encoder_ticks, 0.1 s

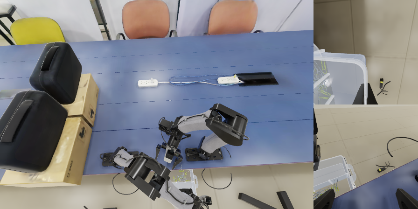R joints 58 83 27 -37 -62 -102, -44 -8 52, -76 45 -47, 44 89 12, 92. L joints -126 127 80 -42 -12 -35, -198 -109 -61, 18 -13 -98, -98 1 -18, 2. Camera -182 19 835, 54 0 -84, -5 -100 -3
2710,2990,2356,1628,1347,891,92,616,3498,2959,1574,1912,1648,2

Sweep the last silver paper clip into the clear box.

2721,3023,2338,1674,1328,860,92,618,3500,2962,1568,1909,1650,0
